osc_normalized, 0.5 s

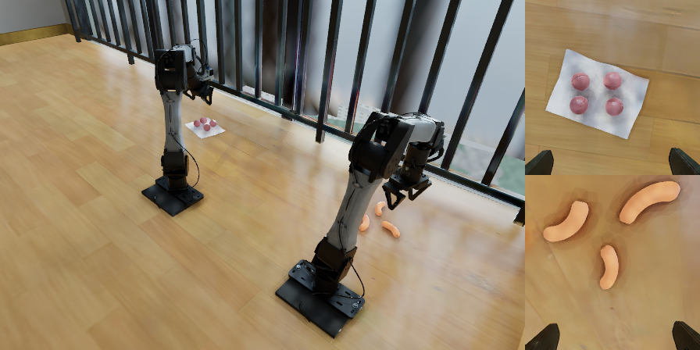R 344 -341 116, -4 0 -100, 96 -26 -4, 91. L 351 582 160, 39 5 -92, 15 -99 0, 92. Camera -545 -564 788, 61 54 -58, 67 -75 1

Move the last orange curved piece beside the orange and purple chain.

[0.002, -0.004, 0.004, -0.006, -0.006, 0.000, -1.00, 0.000, 0.000, 0.000, 0.000, 0.000, 0.000, -1.00]
